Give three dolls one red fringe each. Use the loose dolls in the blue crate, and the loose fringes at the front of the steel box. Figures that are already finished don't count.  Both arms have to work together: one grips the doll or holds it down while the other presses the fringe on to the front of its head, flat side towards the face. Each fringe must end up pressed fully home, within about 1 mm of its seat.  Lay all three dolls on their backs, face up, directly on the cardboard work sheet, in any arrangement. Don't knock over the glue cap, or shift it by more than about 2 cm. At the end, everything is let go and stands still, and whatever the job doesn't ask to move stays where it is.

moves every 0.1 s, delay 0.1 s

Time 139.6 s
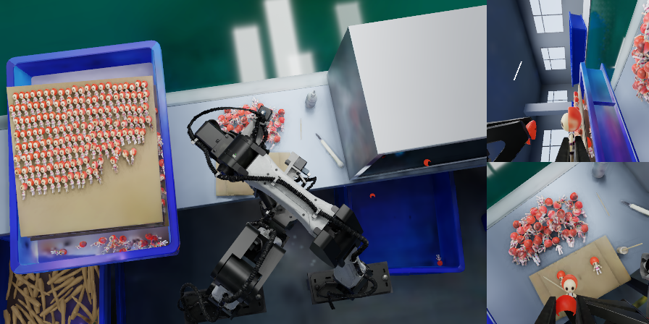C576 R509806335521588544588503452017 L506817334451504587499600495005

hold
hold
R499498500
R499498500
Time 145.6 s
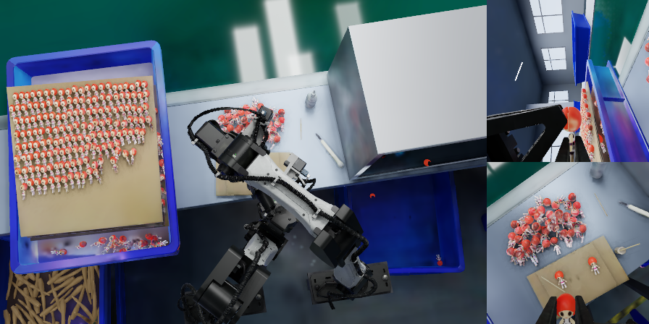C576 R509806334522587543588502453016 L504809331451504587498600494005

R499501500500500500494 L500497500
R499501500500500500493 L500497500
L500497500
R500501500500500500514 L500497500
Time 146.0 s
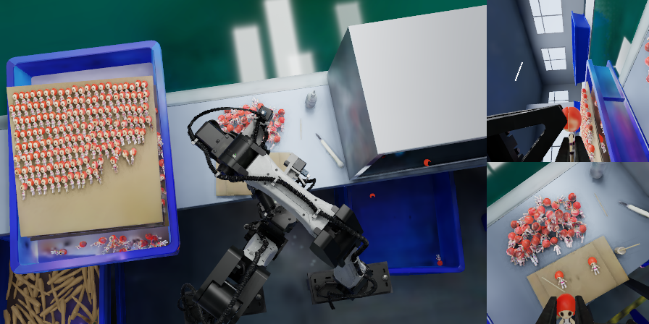C576 R509806334522587543588502453016 L504809331451504587498600494005

R500501500500500500510 L500498500
R500501500500500500506 L501498501
L501503501
L501503501
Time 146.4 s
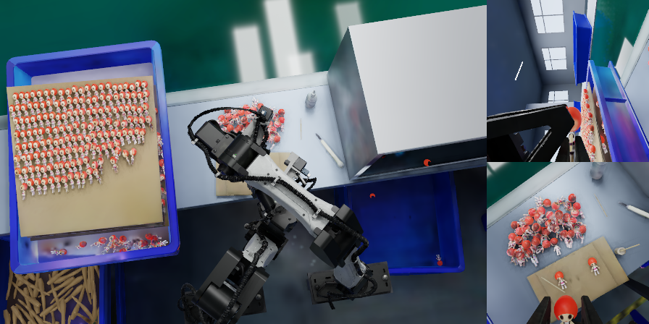C576 R509806335522587544588502453026 L504808332452504587499600495005

L501503501
L501503501
L501503501
L500503501
L500503501
L501502501
L501502501
L501502501
L500502501
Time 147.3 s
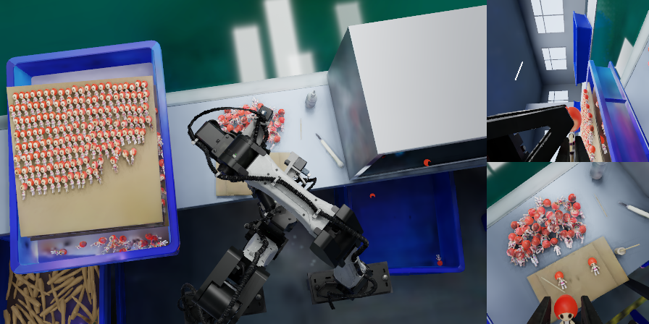C576 R509806335522587544588502453025 L505808332452504587499600496005

hold
hold
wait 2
R500500500500500500495
R500500500500500500495
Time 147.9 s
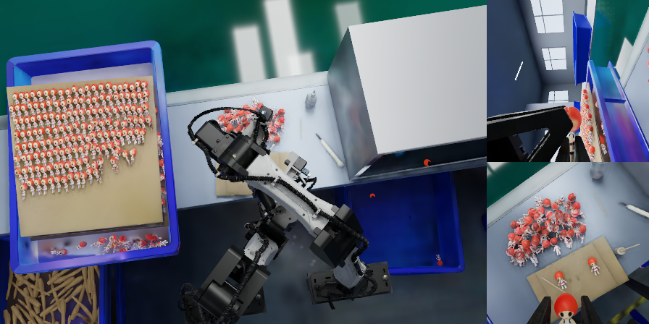C576 R509806335522587544588502453023 L505809332451504587499600495005

R500500500500500500495
R500500500500500500495
R500500500500500500495
R500500500500500500495
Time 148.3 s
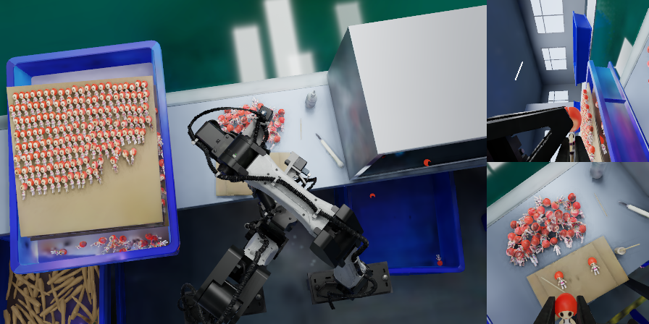C576 R509806335522587543588502453018 L505809332452504587499600495005

R500500500500500500495
R500500500500500500495
R500500500500500500509
hold
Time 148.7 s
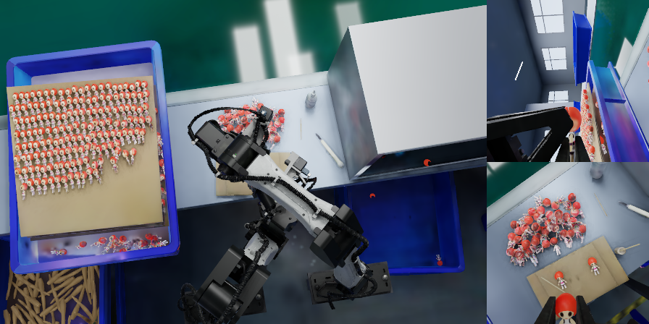C576 R509806335522587543588502453017 L505808332452504587499600495005

hold
hold
L500500500499500500514
L500500500499500500507
hold
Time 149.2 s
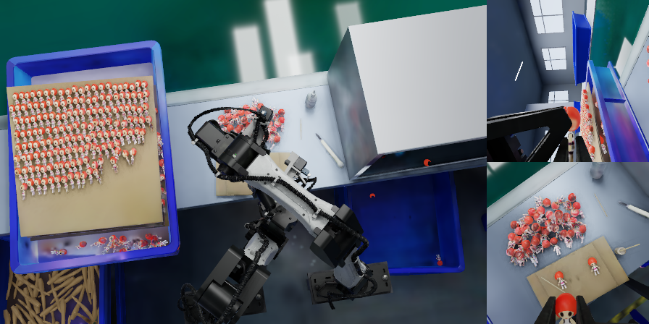C576 R509806335522587544588502452017 L505809332451505587498600494014

L500497500
L500498499
L500498499
hold
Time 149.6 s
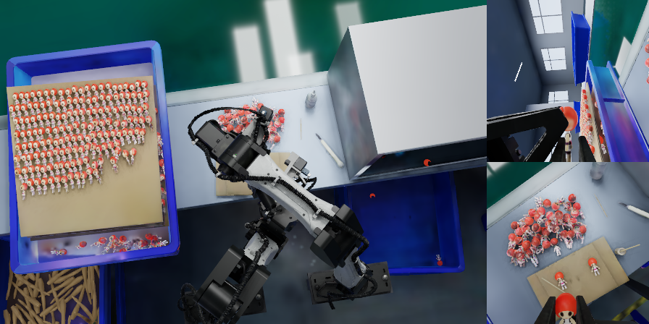C576 R509806335522587544588502452017 L505809332452504587498600494011

L499499497
L499500496
L498500490
L496500484
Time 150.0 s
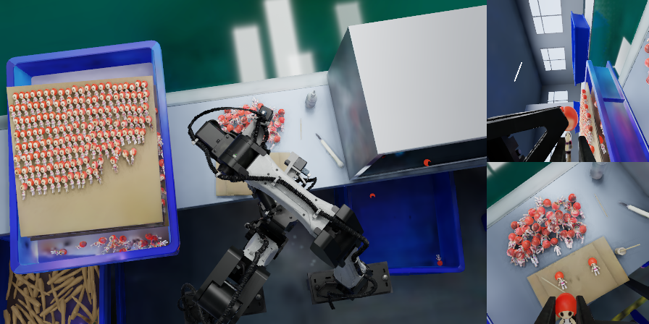C576 R509806335522587544588502452017 L505809332452505587499600494011

L492500471501500500512
L490501460501499500512
R505502503500498499500 L486504468498498499506
R509504507501496498500 L481508481495496497500
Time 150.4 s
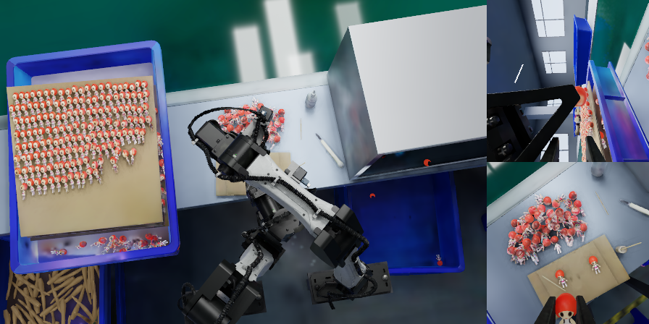C576 R509807334521588543588502453017 L504806325455503589501600497022

R513505512501493498500 L476514489490496497500
R515503516501490500500 L475515492489497495500
R515498520501489502500 L473514490488497493500
R513491523502488504500 L475516489486499492500
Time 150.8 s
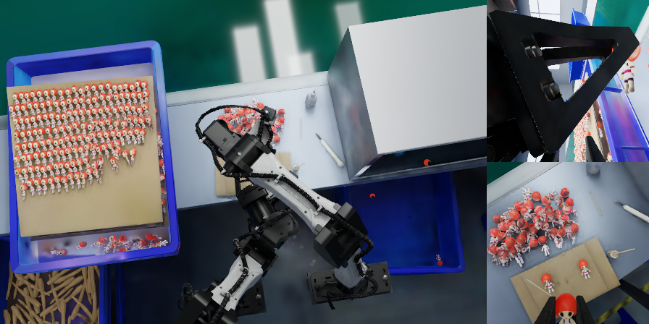C576 R515813335523589539591495459017 L497803322452509587513599497022

R510488522502487505500 L471515486484498490500
R510489518501486504500 L466514484483497489500
R515492509498485502500 L457508479484493486500
R513491504497486502500 L457507475484493483500
